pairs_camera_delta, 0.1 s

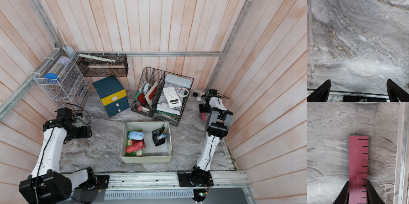R 404 77 1050, 2 37 93, 100 1 -3, 27. L -421 201 772, -2 41 91, 99 -8 6, 88. Camera 886, 0 -63 -77

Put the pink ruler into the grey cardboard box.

R: position x=-35 y=-13 z=-85 rotation rx=+0.1 ry=+1.2 rz=+3.6 grip=-27 | L: position x=+0 y=+0 z=+0 rotation rx=+0.0 ry=-0.1 rz=+0.0 grip=-1
